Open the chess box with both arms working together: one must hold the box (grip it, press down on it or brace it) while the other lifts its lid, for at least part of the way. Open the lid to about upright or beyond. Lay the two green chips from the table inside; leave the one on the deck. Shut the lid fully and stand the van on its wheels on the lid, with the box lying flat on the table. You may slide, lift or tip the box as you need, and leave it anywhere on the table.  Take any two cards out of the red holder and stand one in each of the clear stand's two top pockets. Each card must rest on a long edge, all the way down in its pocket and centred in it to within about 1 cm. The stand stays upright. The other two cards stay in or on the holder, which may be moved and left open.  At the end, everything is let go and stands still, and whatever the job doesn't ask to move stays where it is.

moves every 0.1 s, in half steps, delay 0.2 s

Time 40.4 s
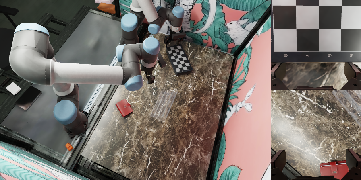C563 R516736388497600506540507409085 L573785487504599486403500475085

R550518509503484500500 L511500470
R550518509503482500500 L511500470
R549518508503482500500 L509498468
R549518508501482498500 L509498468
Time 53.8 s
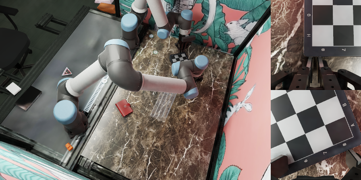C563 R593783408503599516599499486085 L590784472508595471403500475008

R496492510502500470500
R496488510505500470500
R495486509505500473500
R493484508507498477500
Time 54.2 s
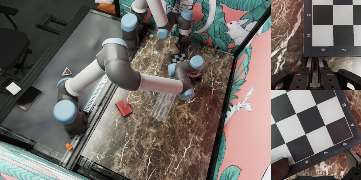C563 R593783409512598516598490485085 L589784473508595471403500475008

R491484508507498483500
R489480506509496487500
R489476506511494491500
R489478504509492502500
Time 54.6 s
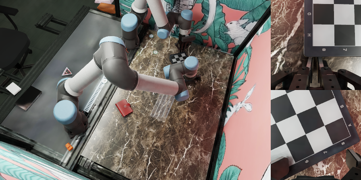C563 R593782409522596518597480484085 L589784473507595471403500475008

R490478502507490514500
R492480501506490524500
R493480499505490531500
R496484499505492528500
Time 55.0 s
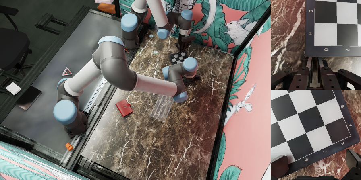C563 R592780409522595521597481486085 L589784473507595471403500475008

R497488497504494522500
R497492497504494517500
R498494496502496513500
R498496493502496510500
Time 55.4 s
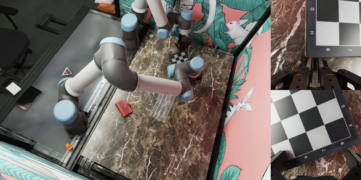C563 R592778408511597523599491489085 L589784473507595471403500475008

R498496493502496510500
R499496492502498510500
R501496490502498510500
R501496490502498510500
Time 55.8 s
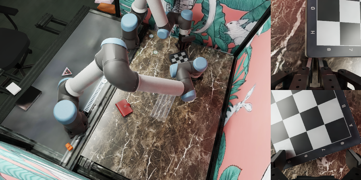C563 R592777408506597524599496491085 L589784473507595471403500475008

R502498491501498508500
R502498491
R504498493
R504498493
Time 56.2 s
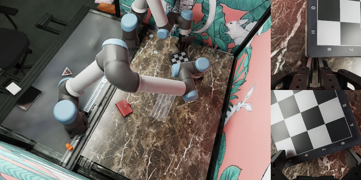C563 R592777408502597524600500492085 L589784472508595470403500475008

R504498493
R502498494
R502498494
hold
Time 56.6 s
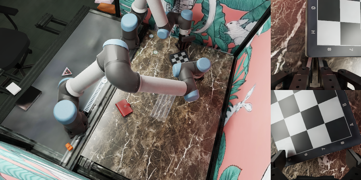C563 R592777407501597524600501492085 L590784472508595470403500475008

hold
hold
hold
hold
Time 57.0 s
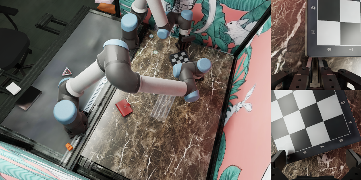C563 R592777407500597524600502492085 L590784472508595470403500475008

R500504503509500511500
R503508503518498521500
R505514504528498532500
R506516502532498539500
R506518502537498543500
R506518502537496546500
R505514507529498536500
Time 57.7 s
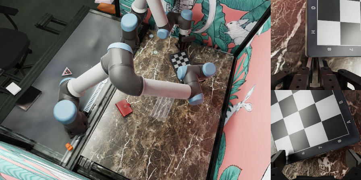C563 R593778407489594534599513493085 L590784472508595470403500475008

R501510511520498526500
R498508517512500513500
R496506520506500508500
R495498514502498501500 L497496503490502496506
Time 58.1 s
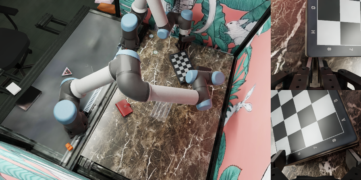C563 R593780408475586545596529497085 L589784472508595470403500475008

R494492510501498498500 L496490505480502496506
R492484506500496494500 L495486506470502492512
R492480503501494493500 L494484510465502491512
R487470502501494490500 L490482502468502491524
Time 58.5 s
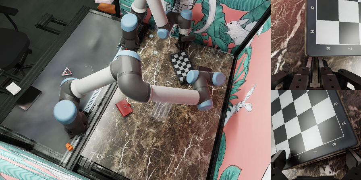C563 R593780409474585546595531498085 L589783472508594467403500475010

R484462500501492487500 L486482495474500493522
R484462500501492487500 L485484492480500496518
R481460497499492486500 L486494485489500498516
R479458497500490484500 L487502481493500499505
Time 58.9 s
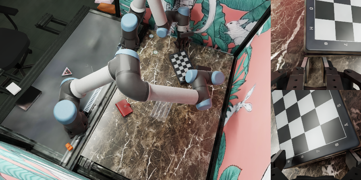C563 R592778409476585546596527500085 L588781473511589455403500476025

R481464497501492487500 L492506482
R480464496501492487500 L493512486
R478464494501492487500 L495518490
R478462492501494487489 L497516495
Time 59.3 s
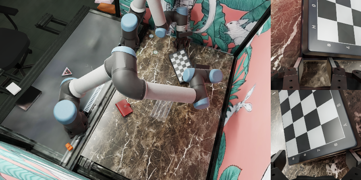C563 R590774408479587545598522503085 L587780471512587452403501476036

R479458490501494487489 L497514497
R482460490501496490489 L498510499
R481458489501498490490 L498506499
R479458487501498490484 L498506499
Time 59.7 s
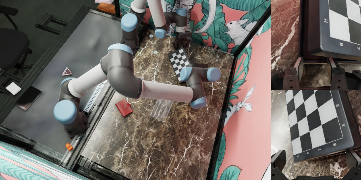C563 R588770407482587545598517506081 L587782470512587452403501476036

R481462489499498492486 L497506500
R478462486499500492471 L497506500
R475462486499502492471 L497506500
R478470489501502493481 L497506500
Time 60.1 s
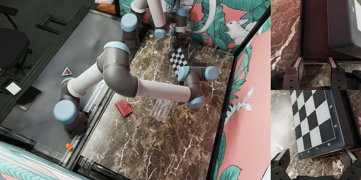C563 R585766406485588545599513507069 L587782470513587451403501476036

R475476489501494490472 L497506500
R474482490502488489483 L499506502
R467488492502482489483 L499506502
R463494497503480487483 L497506500
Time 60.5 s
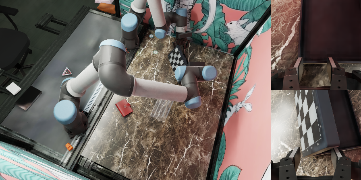C563 R583762404488588545599510507045 L587782470513586451403501476036

R462498498502480489493 L499506502
R470498501502484491500 L497498503500500503508
R479498500502490494500 L498490506500500503508
R487496499500494497500 L496484507500500503508
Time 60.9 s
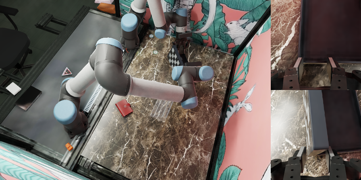C563 R579762404488588546599505515029 L587782470512586451403501476036

R492496501 L498478509500500500508
R497496500 L501476508
R497496500 L502478507
R497496500 L502480507500498500510
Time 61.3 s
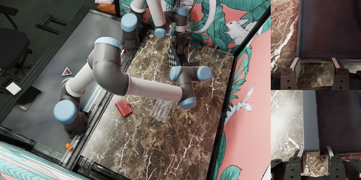C563 R577762403488588546598504518028 L586781470511587452403500477044

R499496502 L502482507500498500510
L503482508500498500510
L503482508503498500510
L503484508
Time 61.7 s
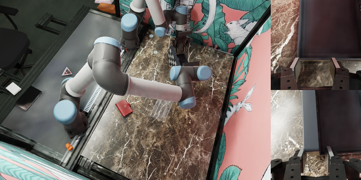C563 R577762403488588545598504518028 L585778471511587452403500477047

L503484508
L503486508
L505486507
L505488507
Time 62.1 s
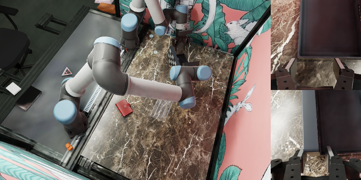C563 R577762403488588545598504518028 L585777472511587453403500476054

L505488507
L503488505
L503488505501500498500
L503490505
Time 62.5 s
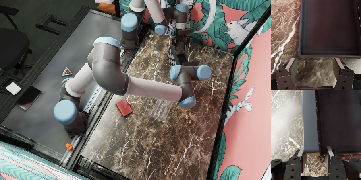C563 R577761404488588545598504518028 L585776473511588453403500476054

L503490505
L506490505
L506490505502500501500
L506490505
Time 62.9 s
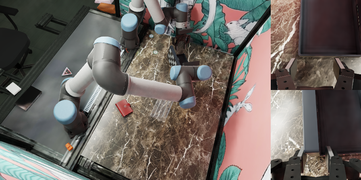C563 R577761404488588545598504518028 L585775473511588454403500476054

L506488505
L505490504
L505492504
L505494504
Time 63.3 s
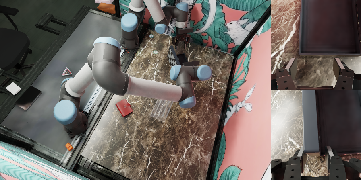C563 R577761404488588545598504518028 L585774474510588454403499477054

L506496502
L506496502
L504496501
L504496501
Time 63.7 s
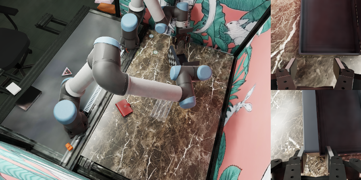C563 R577761404488588545598504518028 L585773474510588454403499477054

L504498501
L503498500
hold
hold
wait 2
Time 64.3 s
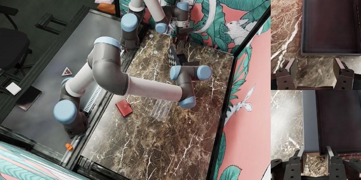C563 R577762404488588545598504518028 L586773474511588454403500476054

L491502498503504500500
L471502493504516498500
L442504487510534498500
L410508482514554496500
L377512480518574495500
L350516486521592494500
L332522494522604496500
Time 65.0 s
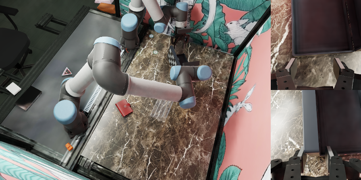C563 R577762404488588545598504518028 L580773473507590456401501488054

L326526504521610497500
L331528517518610497500
L346528524517602499500
L369526529513588501500
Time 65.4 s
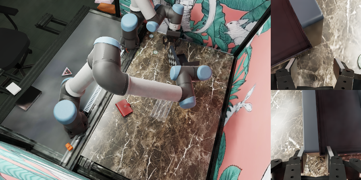C563 R577762404488588545598504518028 L562775471493593464404503528054

L400522526510566501500
L433516519506544502500
L460512513504526501500
L476508509502514501500
